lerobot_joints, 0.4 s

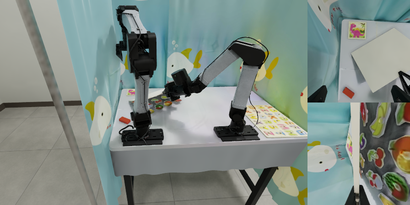R joints 62 90 36 24 25 103, 257 98 103, 74 50 -46, -38 -26 -89, 6. L joints 14 76 98 -83 6 10, 276 280 305, 48 1 -87, 3 -100 0, 95. Camera -586 212 533, 86 -5 -51, -6 -100 0
{"right_j1.pos": 61.6, "right_j2.pos": 89.9, "right_j3.pos": 36.2, "right_j4.pos": 23.9, "right_j5.pos": 24.5, "right_j6.pos": 102.8, "right_grip.pos": 6, "left_j1.pos": 13.9, "left_j2.pos": 76.2, "left_j3.pos": 97.6, "left_j4.pos": -82.9, "left_j5.pos": 6.0, "left_j6.pos": 10.3, "left_grip.pos": 100}

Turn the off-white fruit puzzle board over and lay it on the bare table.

{"right_j1.pos": 59.2, "right_j2.pos": 78.6, "right_j3.pos": 57.5, "right_j4.pos": -23.3, "right_j5.pos": 27.1, "right_j6.pos": 113.9, "right_grip.pos": 0, "left_j1.pos": 13.9, "left_j2.pos": 76.2, "left_j3.pos": 97.6, "left_j4.pos": -82.9, "left_j5.pos": 6.0, "left_j6.pos": 10.3, "left_grip.pos": 100}
